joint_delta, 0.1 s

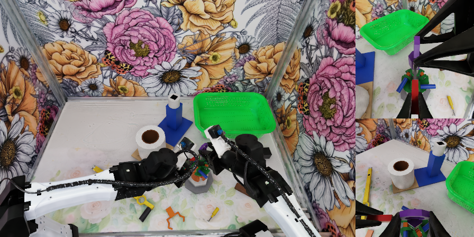R joints 22 45 46 -28 -16 -8, 248 -154 256, 69 57 -44, 64 -77 1, 38. L joints -68 86 66 -12 -16 -10, 213 -97 228, 56 -66 -50, -76 -65 2, 8. Camera -145 -50 876, 65 -1 -76, -2 -100 0

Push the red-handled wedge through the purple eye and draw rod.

R501505502497497500462 L502508507502502504492
